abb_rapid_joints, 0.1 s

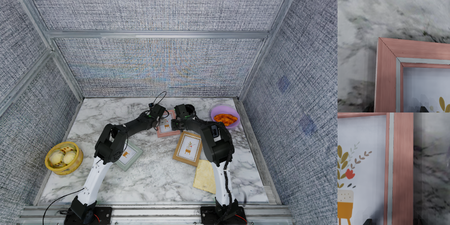R joints 21 126 86 -17 -2 13, 494 -107 21, 50 22 -84, 19 -97 -15, 44. L joints -33 142 111 -23 -17 -43, 532 13 19, 63 -6 -78, 19 -96 23, 44. Camera -121 -59 890, 64 0 -77, 0 -100 0
T_ROB_R: MoveAbsJ [21.3,126.0,85.6,-17.0,-1.7,13.3], vmax, fine, tool0;
T_ROB_R: g_MoveTo 44.2;
T_ROB_L: MoveAbsJ [-33.4,142.1,110.6,-23.4,-16.9,-43.3], vmax, fine, tool0;
T_ROB_L: g_MoveTo 44.2;

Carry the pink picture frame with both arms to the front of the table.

T_ROB_R: MoveAbsJ [21.2,126.0,85.0,-17.1,-1.4,13.2], vmax, fine, tool0;
T_ROB_R: g_MoveTo 44.0;
T_ROB_L: MoveAbsJ [-33.2,142.3,110.0,-23.4,-16.9,-42.9], vmax, fine, tool0;
T_ROB_L: g_MoveTo 43.8;
